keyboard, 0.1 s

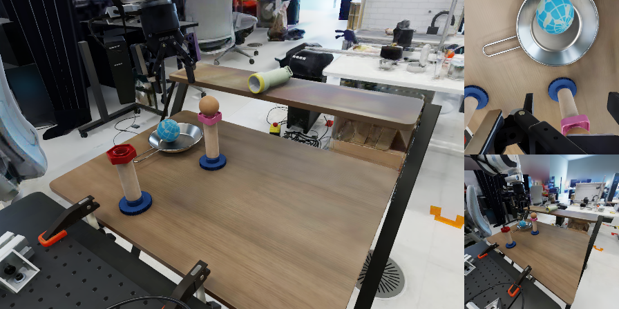R -134 236 642, 12 98 -13, 78 -1 63, 77. Camera 401, -2 55 84, 100 4 0

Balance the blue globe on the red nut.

> a6 f6 w5 i1 j1
